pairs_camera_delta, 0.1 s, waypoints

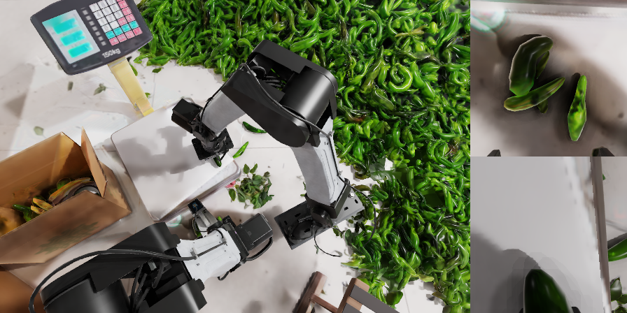R -65 -16 780, -4 24 97, 92 -37 13, 26. L -56 211 692, -23 10 97, 80 -54 25, 63. Camera 830, -1 -38 -93

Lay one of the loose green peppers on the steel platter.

R: position x=-1 y=+0 z=+1 rotation rx=+0.2 ry=-0.2 rz=+0.2 grip=-5 | L: position x=+19 y=-1 z=+8 rotation rx=+0.2 ry=+2.2 rz=+1.7 grip=+1
